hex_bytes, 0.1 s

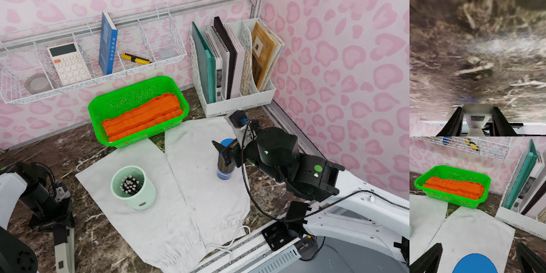R 63 482 308, -57 36 74, 76 -11 64, 89. L -447 708 94, 14 92 -37, 93 0 36, 36. Camera 744, 0 85 53, 100 0 0

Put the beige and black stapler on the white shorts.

7F07A87ED8037DB7F61A47EA80F80D7D87FE79AFFF
